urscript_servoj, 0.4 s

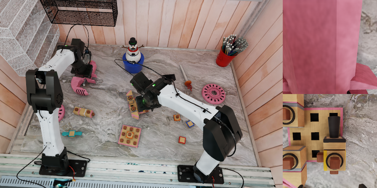R joints 45 100 79 -54 7 26, 281 -53 110, 26 9 -96, 31 -95 0, 57. L joints -1 128 106 -57 3 7, 478 287 46, 18 -5 -98, -14 -99 2, 31. Camera -91 -30 853, 50 1 -86, 4 -100 2
servoj([0.7895, 1.7482, 1.3799, -0.9506, 0.1248, 0.4571]) # right
rq_move(96) # right
servoj([-0.0149, 2.2359, 1.8479, -0.9920, 0.0519, 0.1158]) # left
rq_move(168) # left

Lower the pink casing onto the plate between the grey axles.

servoj([0.7414, 1.6824, 1.3144, -0.8851, 0.0206, 0.4843]) # right
rq_move(15) # right
servoj([-0.0176, 2.2133, 1.9122, -1.0723, 0.0438, 0.1149]) # left
rq_move(205) # left
